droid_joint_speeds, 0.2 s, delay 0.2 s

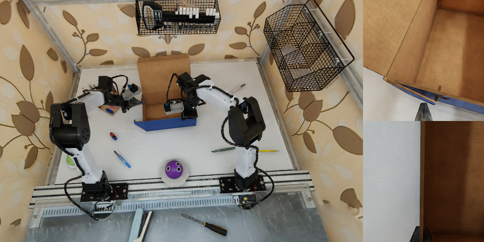R joints 31 112 91 -64 -16 -61, 306 -62 93, -8 29 -95, 100 7 -7, 3. L joints -2 112 72 -26 49 58, 418 163 78, 24 -76 -61, -95 -31 2, 0. Camera -141 -33 889, 48 -2 -88, -6 -100 -1

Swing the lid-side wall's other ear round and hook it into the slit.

[0.00, 0.00, 0.00, -0.01, -0.01, 0.00, 1.00, 0.02, 0.00, -0.02, 0.02, 0.00, -0.01, 1.00]
